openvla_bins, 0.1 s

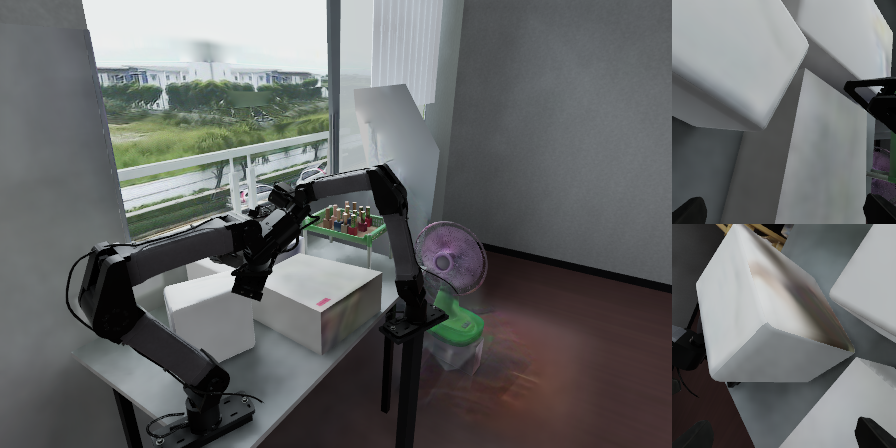R -209 85 1130, -58 74 -35, -11 36 93, 82. L -195 123 953, -21 36 91, 28 -87 40, 91. Camera 705, 0 -93 -36

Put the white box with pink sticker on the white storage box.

148 124 136 126 136 135 231 136 128 133 134 134 136 254
